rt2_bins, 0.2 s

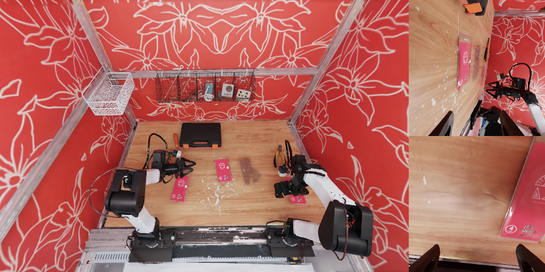R 174 -333 68, -1 2 -100, 12 -99 -2, 93. L 314 136 105, 28 -91 -31, 12 -29 95, 55. Camera -131 61 897, 64 1 -77, -1 -100 -2

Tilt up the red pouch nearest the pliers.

0 150 168 131 127 127 130 1 128 127 129 128 127 127 106
